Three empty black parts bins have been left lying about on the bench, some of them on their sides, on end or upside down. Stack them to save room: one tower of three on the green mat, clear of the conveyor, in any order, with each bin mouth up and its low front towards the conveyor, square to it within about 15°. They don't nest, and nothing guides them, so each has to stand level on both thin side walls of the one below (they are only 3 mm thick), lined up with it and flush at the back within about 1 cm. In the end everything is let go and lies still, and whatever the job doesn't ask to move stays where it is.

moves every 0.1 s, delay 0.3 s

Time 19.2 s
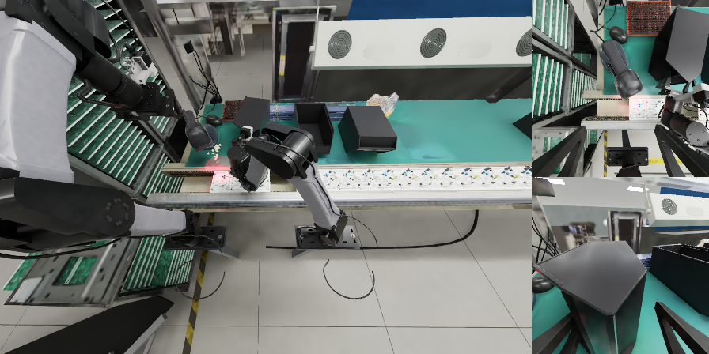C559 R486618373528500596596501472091 L426569344502588547600498500092

R494506505498496499500
R494506502498496498500
R494506501498496498460
R494506501498496499460
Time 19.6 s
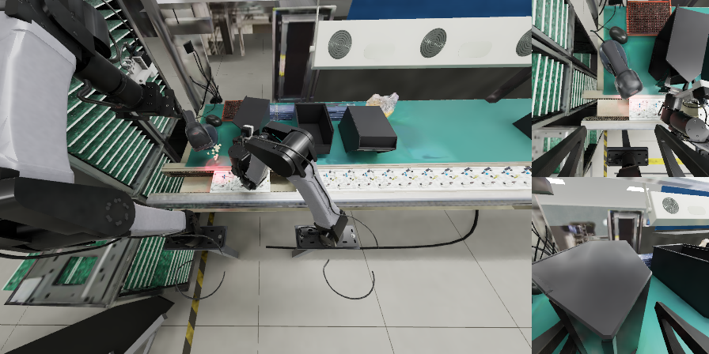C559 R486619375528500596596501472091 L426569344502588547600498500092

R494506501498496499460
R495506501498496499460
R495506501498496499460
R495506501498496499460
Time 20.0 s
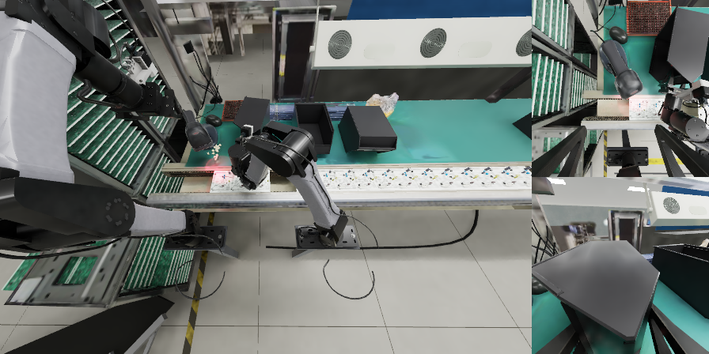C559 R486619375527500596596501473066 L426569344502588547600498500092

R495505501498496499490
R495505501499497499490
R496505500499497499490
R496505500499497499490
